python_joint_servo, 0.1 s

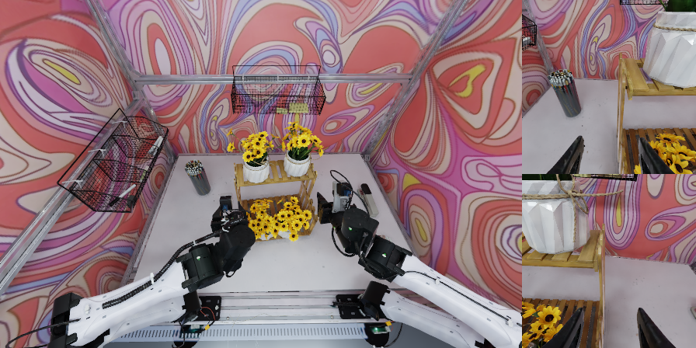R joints 46 51 39 -3 39 8, 288 -160 269, 97 11 -20, 11 -99 2, 49. L joints -63 54 43 -17 -66 -24, 249 159 271, 98 10 -19, 10 -99 -2, 49. Camera -50 64 794, 64 -1 -77, -1 -100 0
right.servo_j([0.797, 0.897, 0.680, -0.049, 0.676, 0.142])
right.gripper.move(0.049)
left.servo_j([-1.100, 0.951, 0.759, -0.295, -1.151, -0.427])
left.gripper.move(0.049)

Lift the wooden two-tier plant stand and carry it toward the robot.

finish()
